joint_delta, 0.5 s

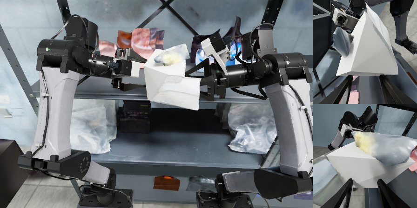R joints 12 59 106 -83 -70 -43, 80 -49 490, 6 98 -19, 99 -4 13, 55. L joints -8 64 118 -91 64 97, 104 65 498, 23 -93 -27, -51 13 -85, 61. Camera -356 14 727, 81 4 -58, 5 -100 0

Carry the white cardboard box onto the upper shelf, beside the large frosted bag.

R462647534516441417499 L521604559518557531501
